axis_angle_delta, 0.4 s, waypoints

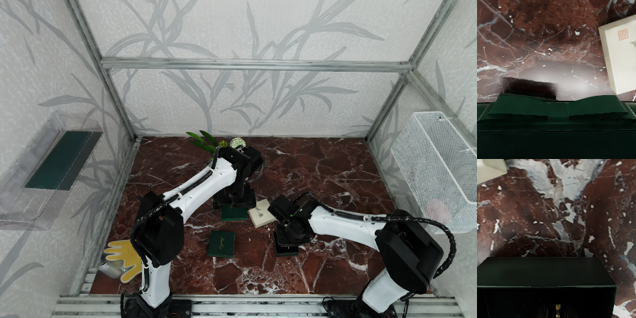R 219 -109 30, 13 1 -99, 6 -100 0, 13. L 280 82 149, 0 1 -100, 8 -100 -1, 84. Camera -114 75 885, 63 -1 -77, 0 -100 1

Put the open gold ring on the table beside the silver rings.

right position: -0.2 -0.3 -0.3; rotation: -0.79 0.45 -0.42 1.2; gripper: 0.0
left position: 0.1 0.0 0.0; rotation: 0.31 0.21 0.93 0.2; gripper: 8.2
